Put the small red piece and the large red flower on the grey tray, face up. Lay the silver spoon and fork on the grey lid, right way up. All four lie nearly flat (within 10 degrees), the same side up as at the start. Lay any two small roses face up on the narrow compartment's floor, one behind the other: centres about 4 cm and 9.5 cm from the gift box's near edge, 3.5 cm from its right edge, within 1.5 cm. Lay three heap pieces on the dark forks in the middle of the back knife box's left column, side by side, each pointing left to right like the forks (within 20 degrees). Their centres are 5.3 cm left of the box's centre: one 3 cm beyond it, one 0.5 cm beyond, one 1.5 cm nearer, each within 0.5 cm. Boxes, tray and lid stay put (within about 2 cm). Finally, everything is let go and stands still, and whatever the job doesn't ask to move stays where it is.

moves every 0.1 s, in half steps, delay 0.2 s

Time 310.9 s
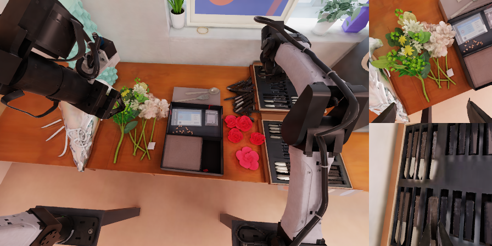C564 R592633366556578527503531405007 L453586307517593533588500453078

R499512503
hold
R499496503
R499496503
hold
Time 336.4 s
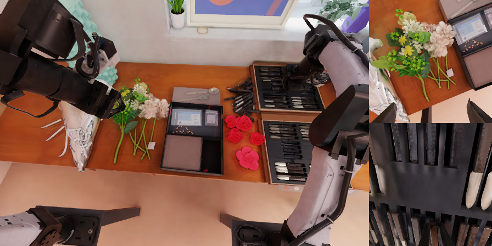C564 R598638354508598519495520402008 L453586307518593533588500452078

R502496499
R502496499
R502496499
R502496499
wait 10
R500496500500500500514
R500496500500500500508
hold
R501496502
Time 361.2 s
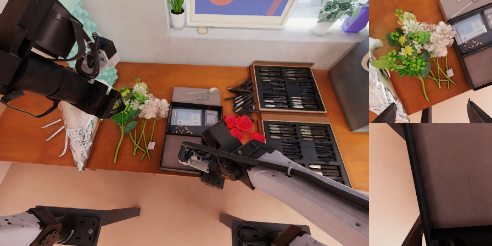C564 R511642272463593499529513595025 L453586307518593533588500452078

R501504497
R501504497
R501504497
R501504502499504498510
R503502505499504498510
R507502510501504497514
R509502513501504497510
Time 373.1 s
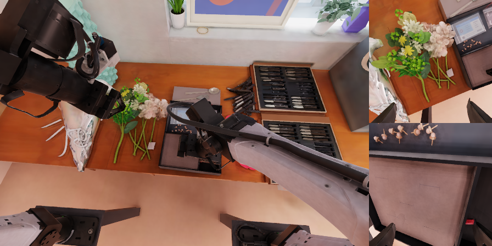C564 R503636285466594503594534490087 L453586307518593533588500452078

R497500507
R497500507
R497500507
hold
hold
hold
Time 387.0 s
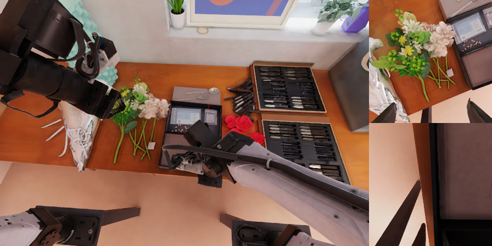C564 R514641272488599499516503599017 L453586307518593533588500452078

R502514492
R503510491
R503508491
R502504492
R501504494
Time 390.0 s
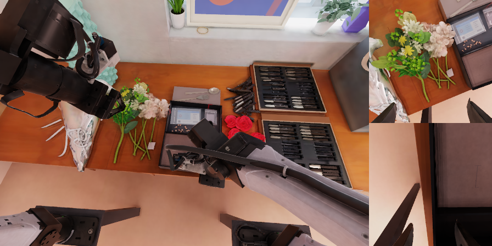C564 R514634272482598505515498599045 L453586307518593533588500452078

R498466516509502506500
R500472514508502504500
R498472516508502504500
R498472516508502504500
R497472514506502506500
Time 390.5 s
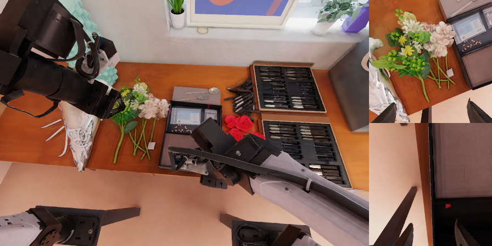C564 R514632272481598507515496599045 L453586307518593533588500452078

R496474515506502506500
R495482513505502504500
R497490507
hold
hold
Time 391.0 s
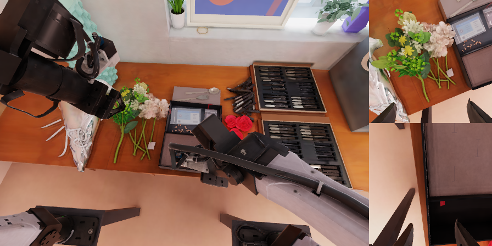C564 R514629274479597510517494598045 L453586307518593533588500452078

hold
hold
R512498504502498496490
R526496509506498494490
R541496514508496487480
R549498515510494483484
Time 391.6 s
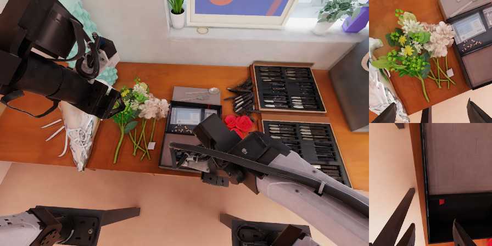C564 R516628274480597510517493598036 L453586307518593533588500452078

R541506511506492484489
R531512506503492486495
R517514500499494488500
R509514496497496492500
R507514496497498495500
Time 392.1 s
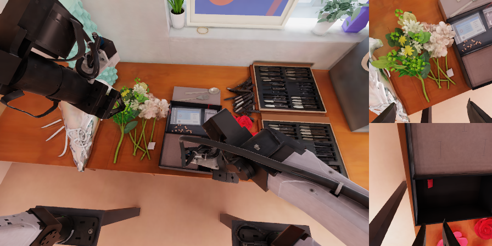C564 R522627277487598515514487598017 L453586307518593533588500452078

R504514495
R504514495
R504514495
R504512495
R504512495
R504510495
R504508495
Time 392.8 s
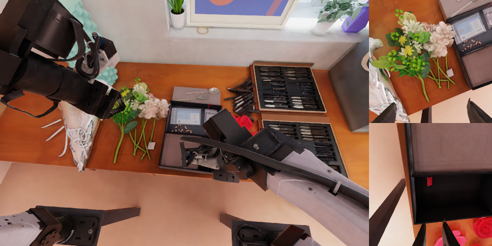C564 R523628277488598514513487598017 L453586307518593533588500452078

R502506496
R502506496
R502506496
R502504496
R502504496
R502504496
R501502497
hold
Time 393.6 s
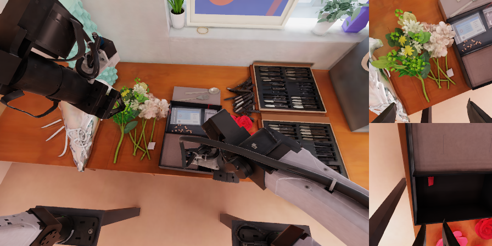C564 R523629277489598513512488599017 L453586307518593533588500452078

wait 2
R482506505498498501500
R461510510495498503500
R448522516493498504500
R436522524493500507500
R446524524493502504500
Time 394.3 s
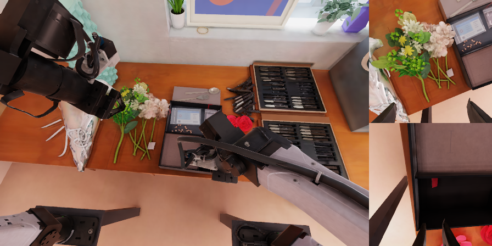C564 R522633276492599508511493599017 L453586307518593533588500452078

R459528518492502503500
R469522511493502504500
R470514513496502505500
R470500513498502508500
R470492513501502509500
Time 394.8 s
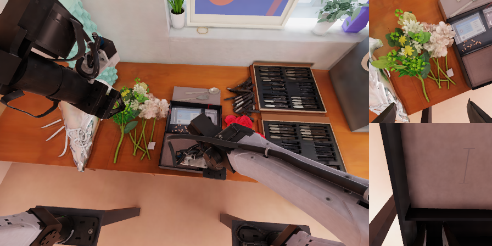C564 R519642277497600501511499599016 L453586307518593533588500452078

R470488513502502511500
R470488513502502511500
R470488513502502511500
R470488513502502511500
R475488510501502509500
R483490507
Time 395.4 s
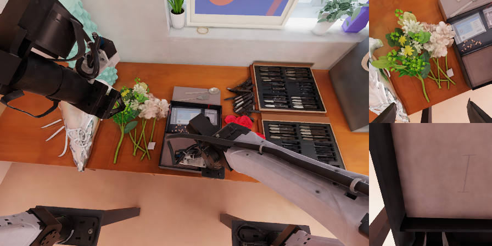C564 R517642278495600501511499599016 L453586307518593533588500452078

R491494504
hold
hold
hold
R501504502
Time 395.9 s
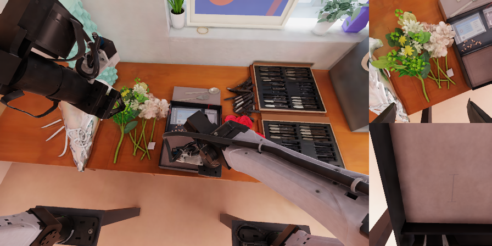C564 R515641279492600501512499599016 L453586307518593533588500452078

R501510502498498497500
R503512501
R502512499
R503506501
R503504501
R503504501
R503504501
R503504501
R502504499
R502504499
R503504498
R503504498
R503502498499500498490
R503502498499500498490
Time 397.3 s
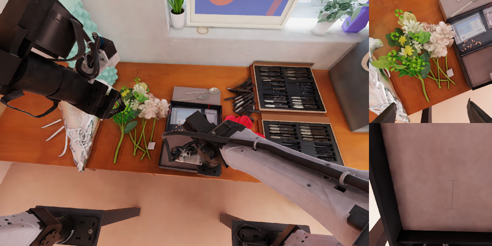C564 R515643279493600501512500599016 L453586307518593533588500452078

R506500494
R506500494
R506500494
R506500494
R506500494
R504500495
R502500496
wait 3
R502484499504500502500
R500466500509500506500
R500442500514500510500
R496420505521500517500
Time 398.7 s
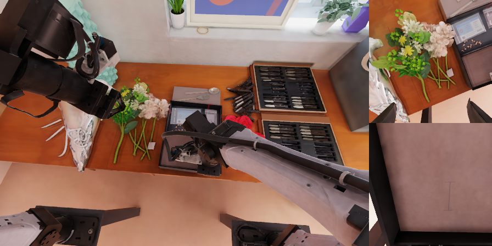C564 R515642279493600501512500599008 L453586307518593533588500452078

R496426505520500515500
R498442504516500513500
R498466504510500508500
R498478504509500506500
R498484504506500506500
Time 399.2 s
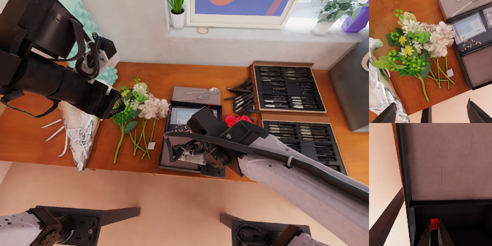C564 R515632279487599509512492599008 L453586307518593533588500452078

R498484501506500506500
R498484501505500504500
R498484501505500504500
R498488501
R500494500
hold
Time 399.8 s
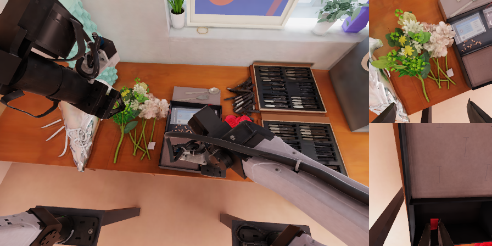C564 R515630279485598511512491599008 L453586307518593533588500452078

hold
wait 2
R483496504
R465490512497500499500
R440490521495500496500
R419492533493504497500
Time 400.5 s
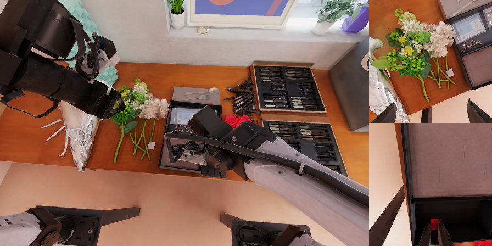C564 R513629278486599509510492599008 L453586307518593533588500452078

R437506528492506496500
R461514521494508494500
R481512515496508498500
R486504515500506500500
R486500515
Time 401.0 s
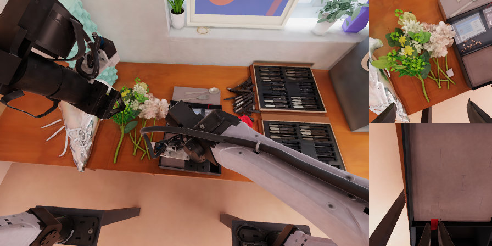C564 R505631281489599505509496600008 L453586307518593533588500452078

R487500513
R487500513
R487500513
R491500511
R496500508
R498500504
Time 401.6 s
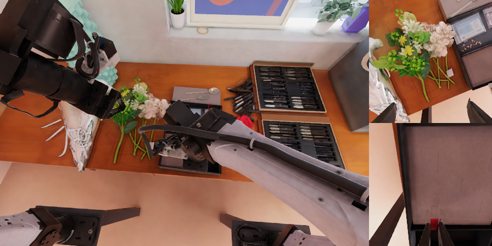C564 R503631282489599505511497599008 L453586307518593533588500452078

hold
hold
hold
R500510500498500497500
R501522497496500493500
R502530496492500491500
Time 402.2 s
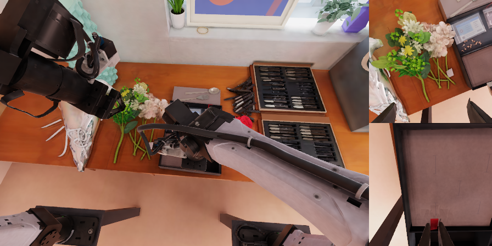C564 R503631282489599505512497599008 L453586307518593533588500452078

R504530495492500491500
R502516496497500495500
R502506499
hold
R503500498
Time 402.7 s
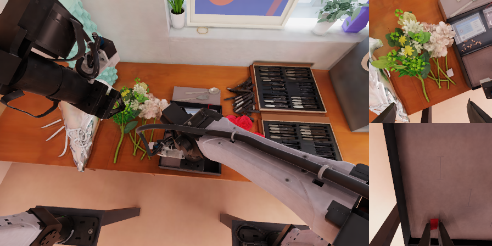C564 R503636281493600500511500599008 L453586307518593533588500452078

R504500499
R504500499
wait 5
R502500499500500500513
R502500499498500501513
R503500498498500501508
R502500499
hold
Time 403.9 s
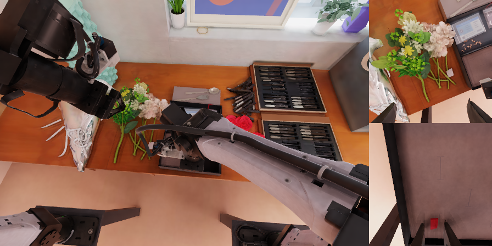C564 R503636281493600500511500599020 L453586307518593533588500452078

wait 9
R497480499505500504500
R497460502510500508500
R511440512515500514500
R527432523520502518500
R577448532517502515518
R615468538512500511518
R639484534514498510523
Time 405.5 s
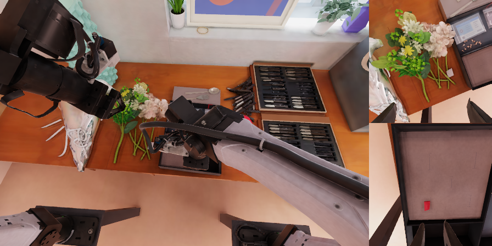C564 R508625284485598510514492599029 L453586307518593533588500452078

R642490525518492509516
R641494508522488507523
R637496499525486505516
R609518489516484502516
R583536483504484499509
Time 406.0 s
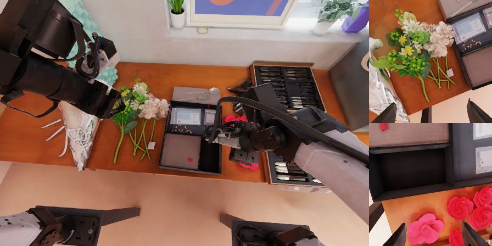C564 R541623289482596523522481596068 L453586307518593533588500452078

R542546486494484502505
R516542492489486502500
R497528499492490503500
R496520501495494503500
R497510502
